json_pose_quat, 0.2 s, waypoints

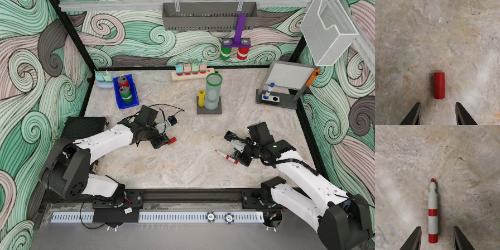R 177 -181 72, 30 44 -85, 85 -53 3, 38. L 253 117 66, 28 -44 -85, -85 -52 -1, 41. Camera -157 2 876, 51 2 -86, 0 -100 -2
{"right": {"position": [0.177, -0.181, 0.072], "rotation": [0.124, -0.839, -0.468, -0.249], "gripper": 0.038}, "left": {"position": [0.253, 0.117, 0.066], "rotation": [0.129, 0.838, -0.472, 0.240], "gripper": 0.041}}

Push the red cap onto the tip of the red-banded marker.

{"right": {"position": [0.189, -0.170, 0.047], "rotation": [0.121, -0.838, -0.462, -0.265], "gripper": 0.039}, "left": {"position": [0.265, 0.104, 0.043], "rotation": [0.123, 0.843, -0.462, 0.246], "gripper": 0.042}}
